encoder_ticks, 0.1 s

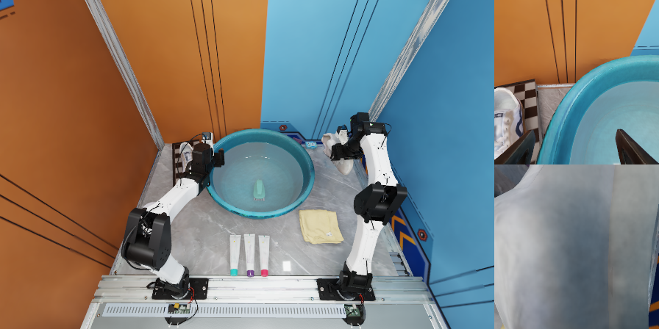R joints -7 126 137 -81 -3 -12, 484 -354 198, 34 1 -94, 8 -100 2, 65. L joints -14 90 66 6 -9 -6, 492 212 233, 93 -7 -36, -7 -100 2, 76. Camera -124 57 882, 64 1 -77, 1 -100 0
1971,3476,3611,1127,2017,1915,65,1889,3073,2800,2118,1950,1984,76

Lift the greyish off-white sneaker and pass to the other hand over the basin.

1996,3399,3626,1124,1978,1859,25,1839,3066,2793,2225,1951,2020,70
